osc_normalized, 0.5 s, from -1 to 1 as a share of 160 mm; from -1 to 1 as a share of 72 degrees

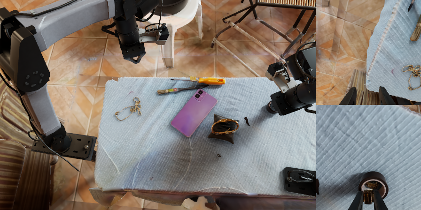R 217 -270 37, 14 13 -98, 50 -86 -5, 17. L 300 193 109, 0 0 -100, -91 -42 0, 33. Camera -86 5 718, 35 13 -93, 16 -98 -8

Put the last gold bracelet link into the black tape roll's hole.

[-0.003, -0.004, -0.001, -0.004, 0.000, 0.004, 0.98, 0.000, 0.000, 0.000, 0.000, 0.000, 0.000, 0.27]
